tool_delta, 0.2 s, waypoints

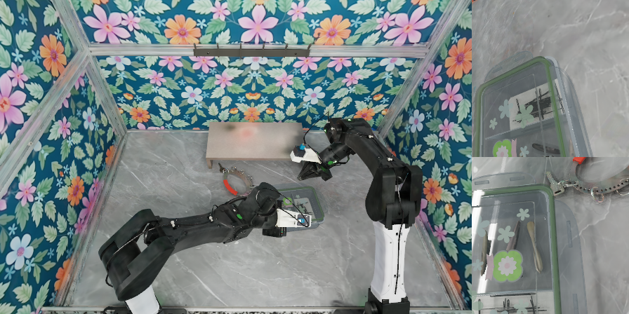R 221 756 525, -65 75 -15, -7 14 99, 0. L 165 746 370, 76 59 27, -6 47 -88, 0. Camera 886, 0 78 63, 100 0 0

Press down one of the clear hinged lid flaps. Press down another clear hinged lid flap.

R512523535507496497500 L499522535504469475500
